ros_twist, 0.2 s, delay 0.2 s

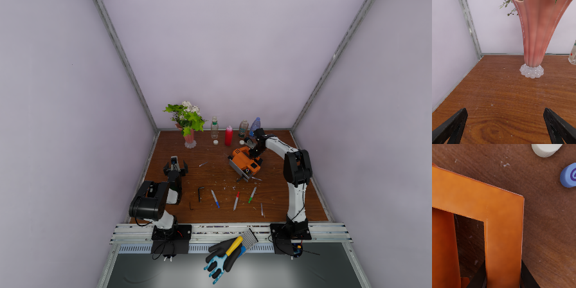R 466 -179 51, 23 16 -96, 62 -78 2, 26. L 360 328 119, 96 21 -18, 20 -98 -7, 91. Camera -116 87 895, 63 -1 -78, -1 -100 1

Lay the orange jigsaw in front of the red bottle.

right_twist: {linear: {x: -0.015, y: 0.107, z: 0.001}, angular: {x: 0.02, y: 0.01, z: 0.37}}
right_gripper: {position: 0.015}
left_twist: {linear: {x: 0.000, y: 0.000, z: 0.000}, angular: {x: 0.00, y: 0.00, z: 0.00}}
left_gripper: {position: 0.091}
